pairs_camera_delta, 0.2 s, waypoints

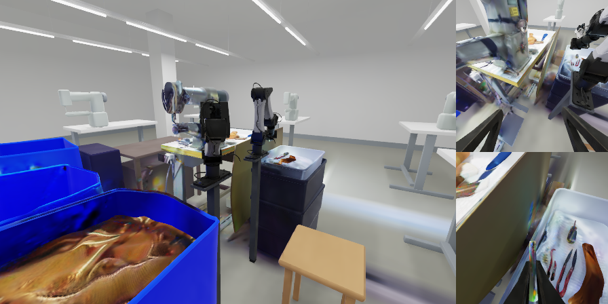R 326 -97 1601, 12 44 89, 98 7 -17, 11. L -66 -112 1136, 13 13 98, 99 4 -13, 91. Camera 369, 0 -97 -26

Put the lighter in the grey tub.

R: position x=+35 y=+8 z=-12 rotation rx=+1.5 ry=+9.8 rz=+1.6 grip=-11 | L: position x=+0 y=+0 z=+0 rotation rx=+0.1 ry=+0.0 rz=+0.0 grip=+1
